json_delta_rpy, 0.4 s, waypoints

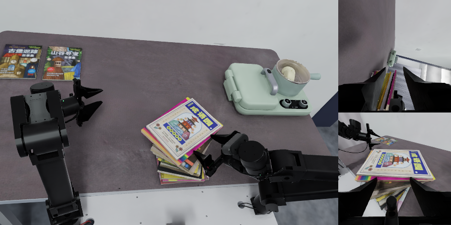R 149 -94 160, 70 55 -45, 62 -79 0, 87. L 364 226 134, 53 -83 -16, 28 -1 96, 45. Camera -251 201 839, 60 -23 -77, -14 -97 18

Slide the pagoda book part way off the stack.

{"right": {"position": {"x": 13.9, "y": 11.0, "z": 1.6}, "rotation": {"roll": 0.6, "pitch": -1.3, "yaw": -5.0}, "grip": 1.00}, "left": {"position": {"x": -96.7, "y": -72.6, "z": 20.2}, "rotation": {"roll": -1.8, "pitch": -9.8, "yaw": -14.1}}}
